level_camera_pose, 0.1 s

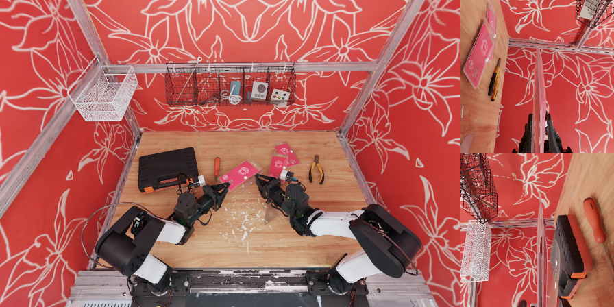R 104 713 462, -61 12 78, 7 99 -10, 22. L -20 718 432, 73 2 68, -4 -100 7, 9. Camera 875, -1 77 64, 100 1 0
R526678366439512578507599490022 L495680358573502568496400507009

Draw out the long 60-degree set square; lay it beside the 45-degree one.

R526677366439510578506599492017 L495680358574503568497400507005
